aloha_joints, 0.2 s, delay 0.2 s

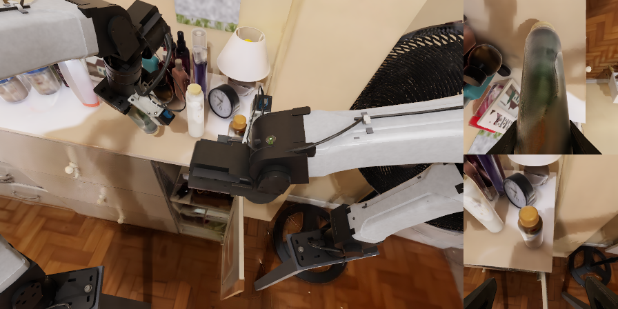R joints 74 80 58 -64 52 86, 192 -123 164, 76 -19 -62, -24 -97 0, 91. L joints -37 104 92 -63 -27 94, 362 137 167, 45 23 -86, -75 63 -22, 46. Camera -82 5 557, 55 -18 -82, -18 -98 9
[-0.639, 1.818, 1.608, -1.105, -0.475, 1.639, 0.50, 1.286, 1.397, 1.006, -1.123, 0.905, 1.509, 0.99]

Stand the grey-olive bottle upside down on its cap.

[-0.690, 1.940, 1.622, -1.105, -0.687, 1.794, 0.02, 1.300, 1.382, 0.975, -1.117, 0.952, 1.518, 1.00]
